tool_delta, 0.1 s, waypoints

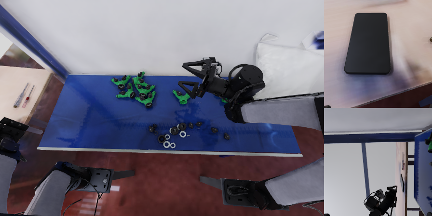R 64 361 294, -93 -6 37, -7 100 -1, 91. L -583 431 98, -80 52 30, 35 0 94, 91. Camera 548, -3 90 43, 100 4 0

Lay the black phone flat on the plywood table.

done
